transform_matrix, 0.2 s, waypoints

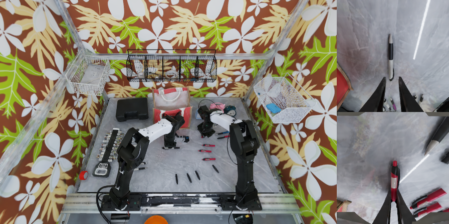R 393 -179 13, 0 0 -100, -81 -59 0, 10. L 304 54 50, -2 1 -100, -100 -1 2, 22. Camera -105 63 901, 62 0 -78, 0 -100 0
right matrix: 0.593 -0.805 0.002 0.393 -0.805 -0.593 -0.001 -0.179 0.002 -0.001 -1.000 0.013; gripper: 0.010
left matrix: 0.013 -1.000 -0.019 0.304 -1.000 -0.013 0.006 0.054 -0.006 0.019 -1.000 0.050; gripper: 0.022

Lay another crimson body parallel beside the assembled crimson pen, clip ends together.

right matrix: 0.593 -0.805 -0.014 0.389 -0.805 -0.593 0.001 -0.181 -0.009 0.011 -1.000 0.034; gripper: 0.002
left matrix: 0.085 -0.996 -0.013 0.307 -0.996 -0.085 0.014 0.133 -0.015 0.011 -1.000 0.064; gripper: 0.023
